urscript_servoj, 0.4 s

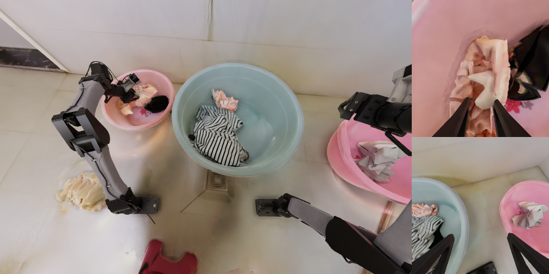R joints -22 77 108 -81 1 0, 276 -433 375, 59 -24 -77, -38 -92 0, 91. L joints 16 139 123 -49 26 62, 563 405 75, 46 -32 -83, -75 -64 -17, 39. Camera 56 -3 728, 37 2 -93, 2 -100 -1
servoj([-0.3860, 1.3394, 1.8884, -1.4155, 0.0194, 0.0004]) # right
rq_move(3) # right
servoj([0.2793, 2.4346, 2.1520, -0.8587, 0.4592, 1.0906]) # left
rq_move(146) # left

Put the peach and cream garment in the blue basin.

rq_move(1) # right
servoj([0.2709, 2.4692, 2.1355, -0.8773, 0.4731, 1.0832]) # left
rq_move(255) # left
